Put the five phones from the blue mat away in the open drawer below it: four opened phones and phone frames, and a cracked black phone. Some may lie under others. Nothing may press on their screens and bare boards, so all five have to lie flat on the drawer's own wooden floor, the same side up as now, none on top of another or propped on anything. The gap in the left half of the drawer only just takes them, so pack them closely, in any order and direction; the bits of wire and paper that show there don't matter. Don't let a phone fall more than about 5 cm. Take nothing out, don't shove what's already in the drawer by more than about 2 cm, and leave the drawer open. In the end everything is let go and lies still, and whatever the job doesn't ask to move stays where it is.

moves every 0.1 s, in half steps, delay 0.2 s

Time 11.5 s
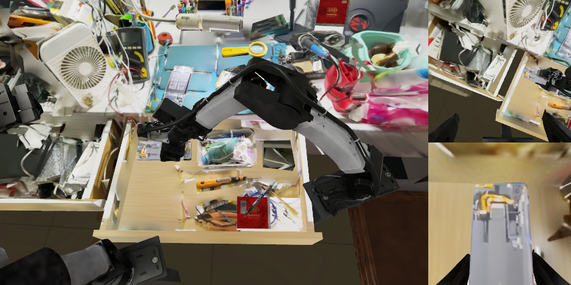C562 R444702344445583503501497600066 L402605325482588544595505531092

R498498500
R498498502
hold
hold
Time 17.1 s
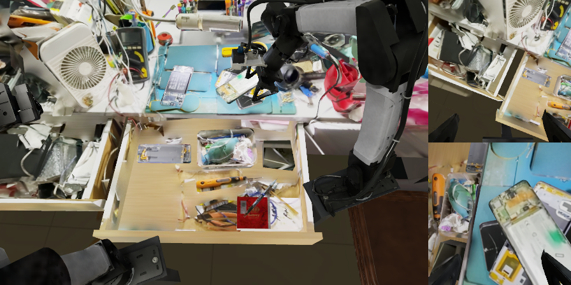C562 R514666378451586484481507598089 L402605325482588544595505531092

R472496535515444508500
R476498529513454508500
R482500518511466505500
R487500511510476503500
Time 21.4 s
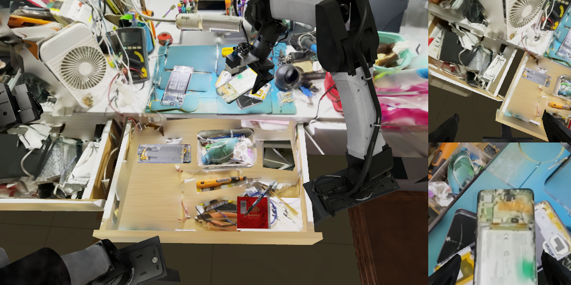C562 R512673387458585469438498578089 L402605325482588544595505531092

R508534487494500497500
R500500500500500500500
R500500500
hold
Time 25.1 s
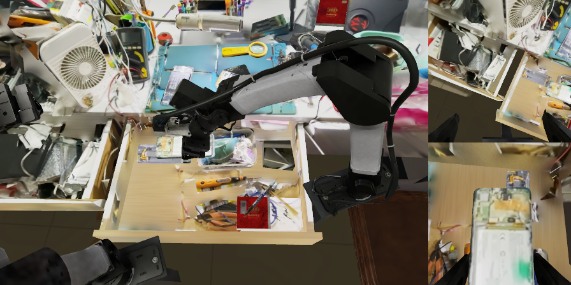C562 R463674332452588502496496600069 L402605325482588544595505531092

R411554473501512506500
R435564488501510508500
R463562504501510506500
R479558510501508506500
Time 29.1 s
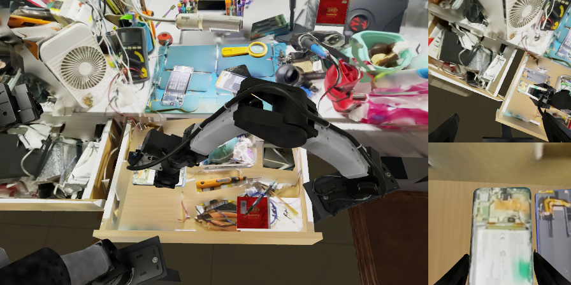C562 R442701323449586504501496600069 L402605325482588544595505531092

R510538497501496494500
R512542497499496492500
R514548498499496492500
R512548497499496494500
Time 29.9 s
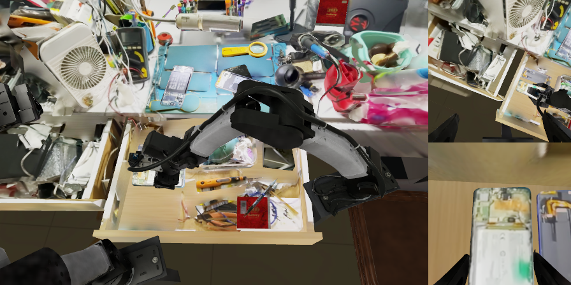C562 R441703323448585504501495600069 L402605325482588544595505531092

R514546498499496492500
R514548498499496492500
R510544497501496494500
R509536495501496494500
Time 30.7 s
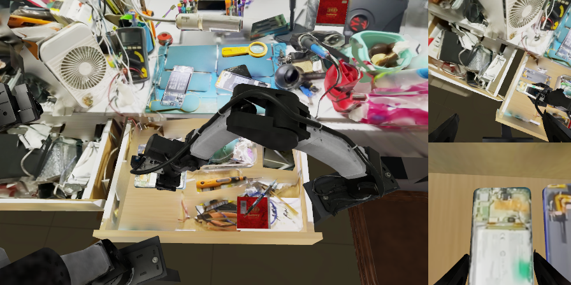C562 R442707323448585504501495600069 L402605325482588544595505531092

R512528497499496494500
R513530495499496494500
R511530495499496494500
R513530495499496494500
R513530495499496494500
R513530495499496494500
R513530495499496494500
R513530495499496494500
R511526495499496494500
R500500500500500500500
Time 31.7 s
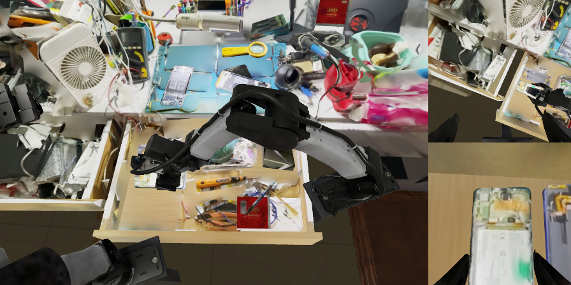C562 R442708323448585504500495600069 L402605325482588544595505531092

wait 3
R501500508
R502498514
R504498533
R506498551
R506498567
R506498571
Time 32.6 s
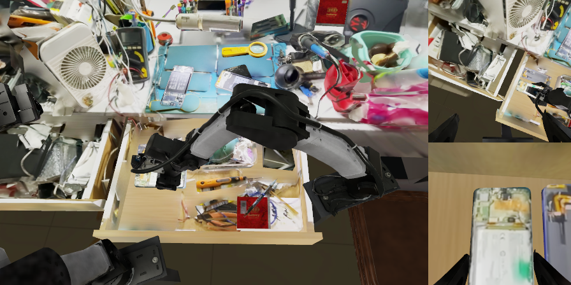C562 R442708325448585504500495600069 L402605325482588544595505531092

R501498575
R499496576
R498498572
R498496564
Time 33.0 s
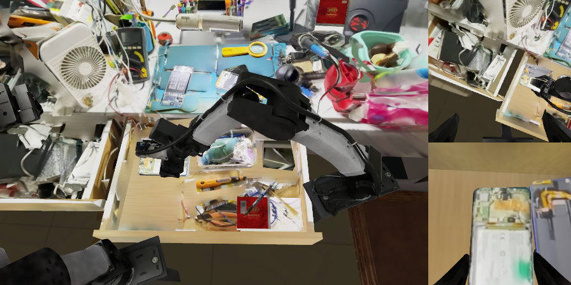C562 R444708335448585504501496600069 L402605325482588544595505531092

R497498546
R496498534
R493498521
R492498515
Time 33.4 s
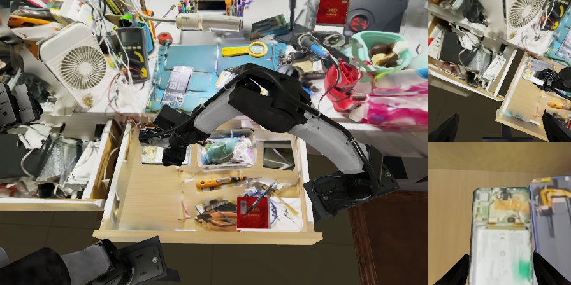C562 R444708344448585504501496600069 L402605325482588544595505531092

R494498515
R494498515
R494498515
R494498515
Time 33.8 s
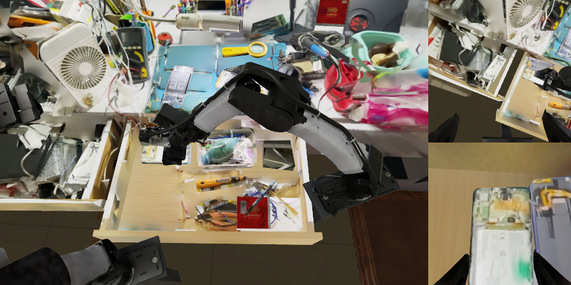C562 R444708344448585503500496600069 L402605325482588544595505531092

R494498515
R494498513
R497498508
R497498506
R497498506
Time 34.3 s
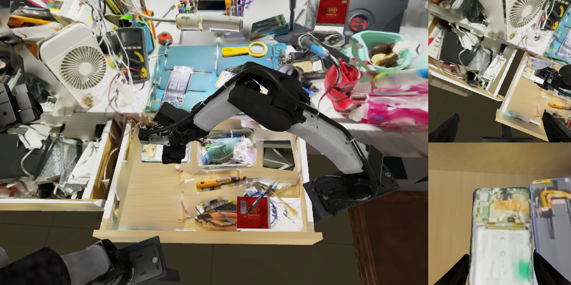C562 R444708345448585503500496600069 L402605325482588544595505531092

R497498506
R497498506
R497498506
R497498506
R498498504
R500498504
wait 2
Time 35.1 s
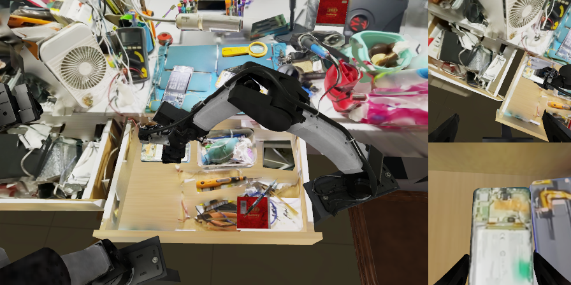C562 R444708346448585503500496600069 L402605325482588544595505531092

hold
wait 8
R498498498500500500514
R498498498500500500508
hold
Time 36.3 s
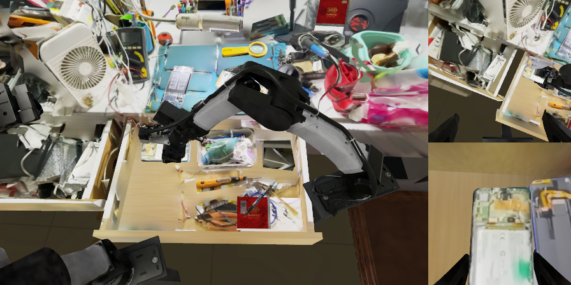C562 R444708346448585503500496600071 L402605325482588544595505531092

hold
hold
hold
hold
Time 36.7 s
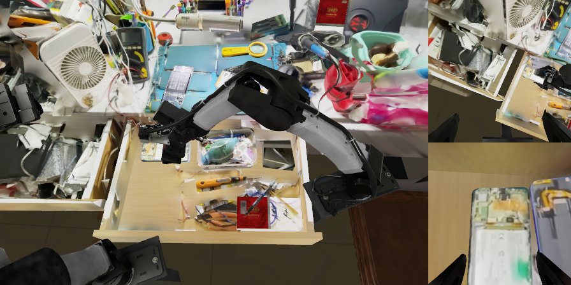C562 R444708346448585504500496600077 L402605325482588544595505531092

R495490495
R493482495
R489466493
R487452492
R485418488
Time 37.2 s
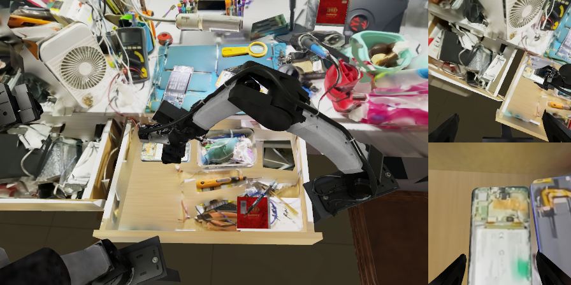C562 R444708346449586503500496600077 L402605325482588544595505531092

R483384488501500508500
R476334481503498512500
R471300476502498516500
R494294485502502518500
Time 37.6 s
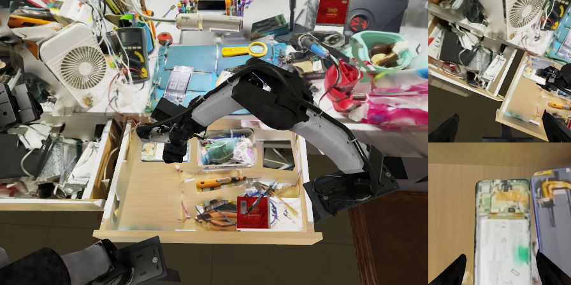C562 R447703345455589502500498600077 L402605325482588544595505531092

R523304497502508518500
R572350519501514512500
R615400530499520506500
R647454550498526500500
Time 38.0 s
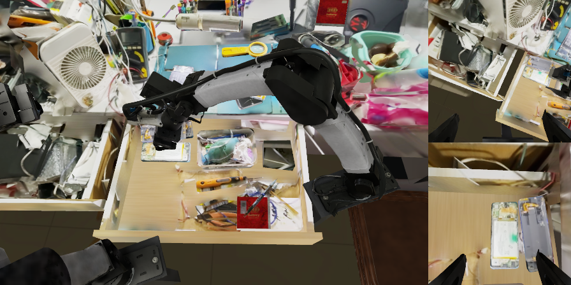C562 R447674344449586503501496600077 L402605325482588544595505531092

R654478556496528498500
R648486558498526502512
R644486557500524504512
R640490561500520504506
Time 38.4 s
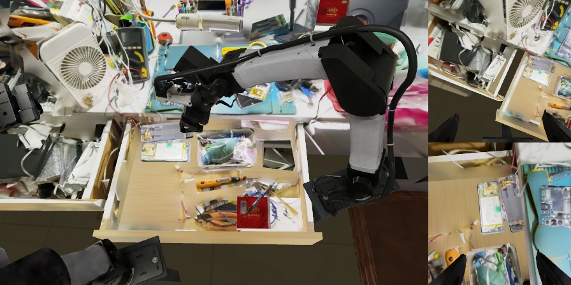C562 R469665353451586510515497599080 L402605325482588544595505531092

R634496562500516504500
R615504570500512504500
R598508572500508504500
R566512568500502504500
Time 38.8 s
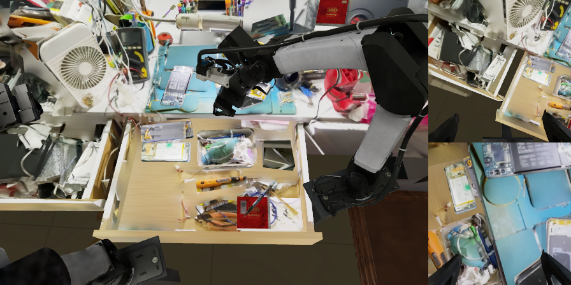C562 R492665368454587519532497595088 L402605325482588544595505531092

R545518562500498504500
R522522551498494504500
R508516549497494506500
R498502534499492506500
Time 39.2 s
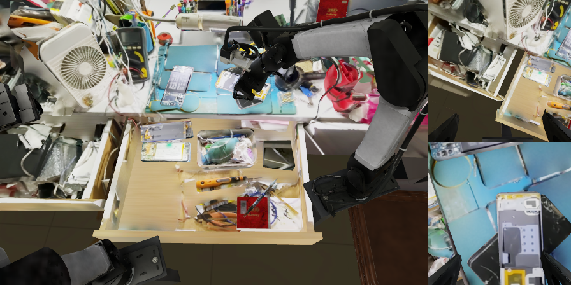C562 R505667382456587522540496592088 L402605325482588544595505531092

R495498522501492506500
R493496505499492506500
R492496497499494506500
R493496495499496506500
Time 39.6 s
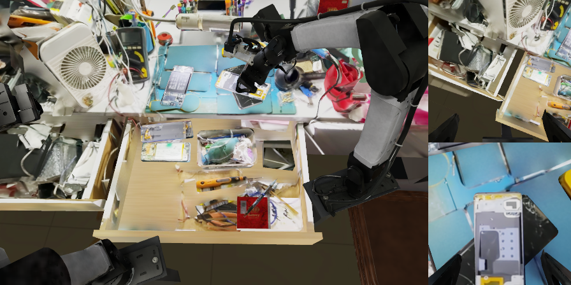C562 R507669388456587522539496592088 L402605325482588544595505531092

R493496495497496506500
R493496495497496506500
R493496495497496506500
R493496495500496504500
R493496495500496504500
R493496495500496504500
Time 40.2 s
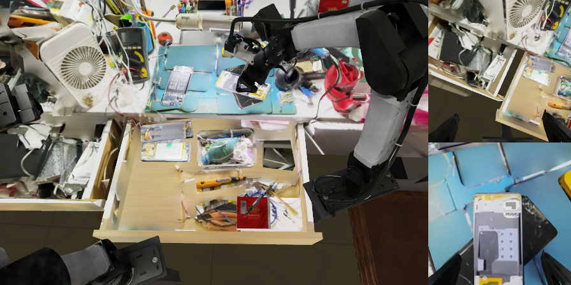C562 R507669388455587522539496592088 L402605325482588544595505531092

R493498495498496504500
R493496495500496504500
R493496495500496504500
R493498495498496504500
R493498495498496504500
R493496495500496504500
R493498495500496504500
R493498493498496504500
R493498495498496504500
R493498495500496504500
R493498495500496504500
R493498493500496504500
R493498493498496504500
R495498493498496504500
R493498493500496504500
R493498495500496504500
R493502489498496504500
R494504483498496504500
R494506481498494504500
R497510477496494504500
R499514474496494504500
R497516471496494504500
R500522468494494501500
R500522470494494501500
R499520472496496502500
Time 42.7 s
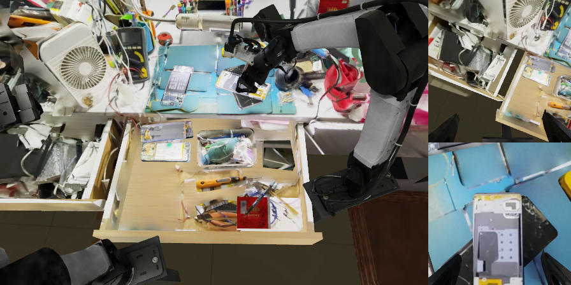C562 R507670388455587522538496592088 L402605325482588544595505531092

R499524472496496502500
R499528472494494501500
R499526472494494501500
R497530473494494501500
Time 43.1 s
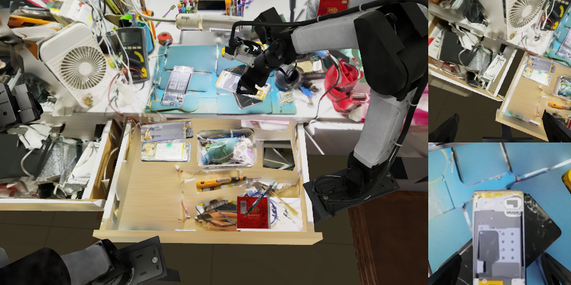C562 R507671388455586523538496592088 L402605325482588544595505531092

R499536472492494501500
R500536470492494501500
R500534470492494501500
R499534472492496501500
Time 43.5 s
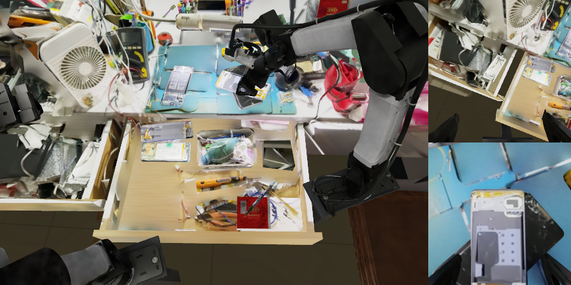C562 R507673388455586523538496592088 L402605325482588544595505531092

R499532472492494501500
R500534470492494501500
R500500500500500500500
R500500500
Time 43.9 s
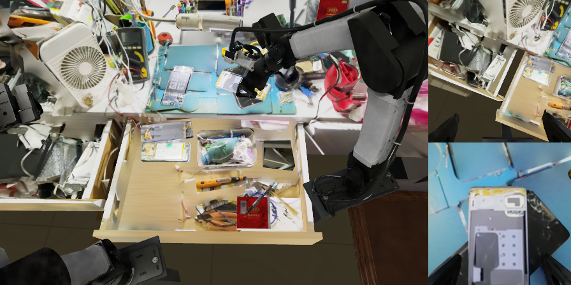C562 R507675388454586523538496592088 L402605325482588544595505531092

hold
hold
R496502498
R496502498
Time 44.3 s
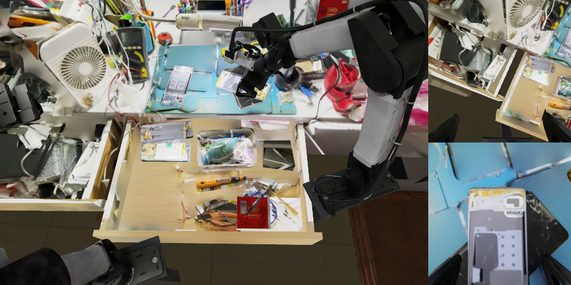C562 R507674388454586523538495592088 L402605325482588544595505531092

R496500498
R497502494498496504500
R495502491494494503500
R493502489494494503494
R491502489495494505494
R493502491497496506488
R493502491498496504488
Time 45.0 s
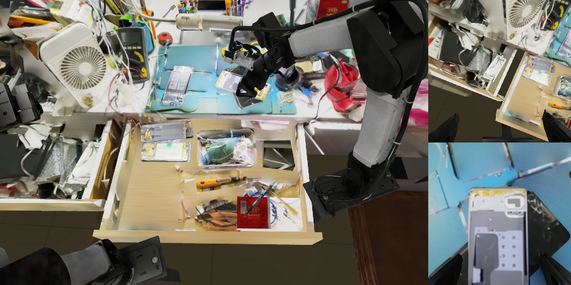C562 R506675388455586522538496592085 L402605325482588544595505531092

R495502491498496504488
R495502491498496504488
R495502491498496504488
R495502491498496504488
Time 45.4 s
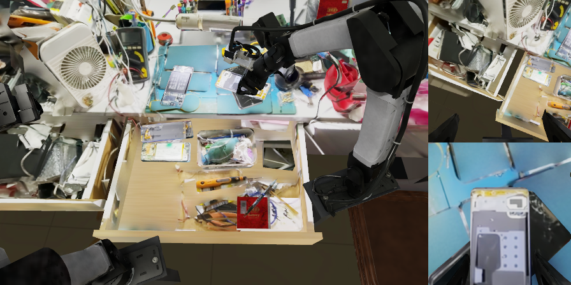C562 R506675388454586522538497593069 L402605325482588544595505531092

R495502491498496504494
R495502491498496504494
R491494487498496504494
R490486483498498502504
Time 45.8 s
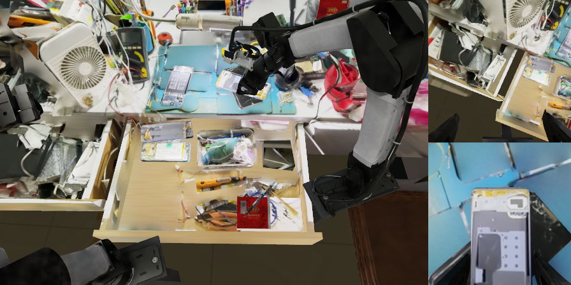C562 R506674388454586521537497593068 L402605325482588544595505531092

R481462470
R475438459
R446424429502496502500
R423412416507494505500
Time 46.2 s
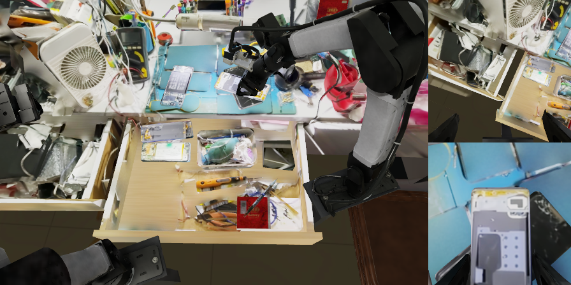C562 R505674385454587518535500593068 L402605325482588544595505531092

R409420403509492507500
R408438394509492505500
R410458393508494503500
R412470391508496503500
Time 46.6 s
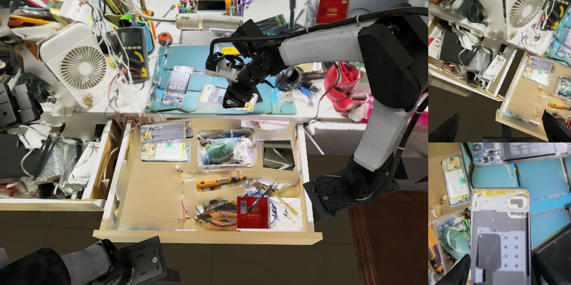C562 R493666368452587512526501597068 L402605325482588544595505531092

R410476395507498505500
R405480398507498505500
R403492402505498505500
R399502403505498505500
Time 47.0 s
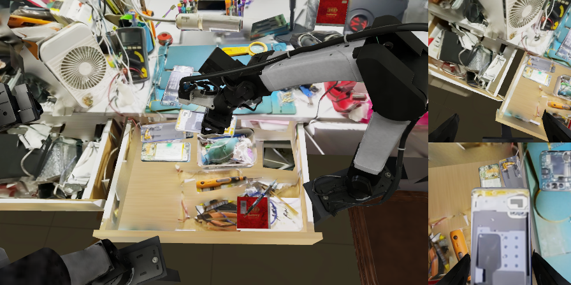C562 R478665345451587507514500599068 L402605325482588544595505531092

R401512402506500503500
R399514401506500503500
R397518403505500505500
R396524405505500507500
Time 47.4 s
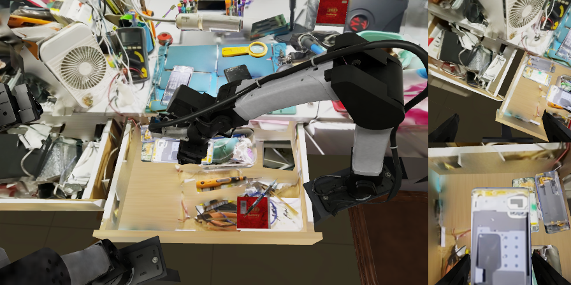C562 R463669325451587502505500600068 L402605325482588544595505531092

R409540417505502507500
R418554424505502507500
R444568449505504505500
R459576471505506505500
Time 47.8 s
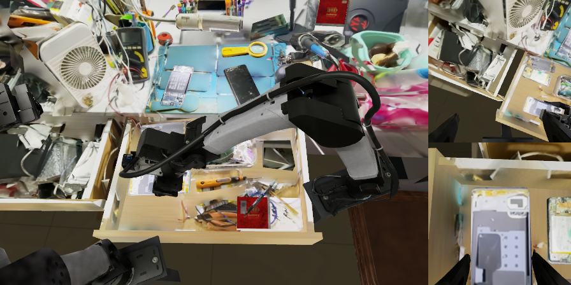C562 R448678307450587499498500600068 L402605325482588544595505531092

R477570489506508503500
R484562500506510503500
R486546500505510505500
R490538499505508505500
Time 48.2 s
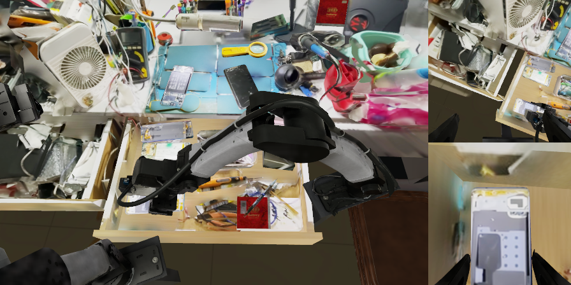C562 R443693300451587498496500600068 L402605325482588544595505531092

R496526500506508503500
R500520502506506501500
R502510504506506501500
R502504504506506501500
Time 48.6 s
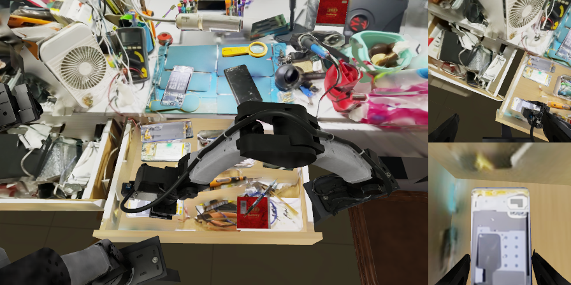C562 R442700300449586499497500600068 L402605325482588544595505531092

R502502504506506501500
R502502504506506501500
R502502504506506501500
R502502504506506501500
R502502504506506501500
R504502502504506498500
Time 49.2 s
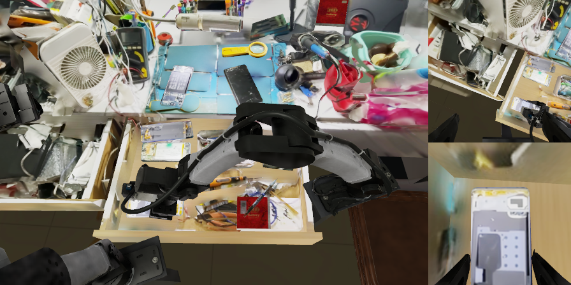C562 R442701300449586499497500600068 L402605325482588544595505531092

R506504503
R504504502
R504504502
R504504502
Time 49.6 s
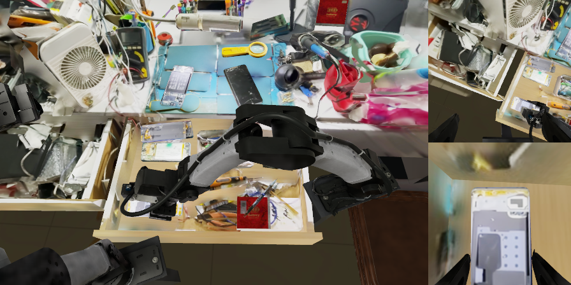C562 R441701300448585502499498600068 L402605325482588544595505531092

R504502502
R504502500
hold
R504502500
R504502500
R504502500
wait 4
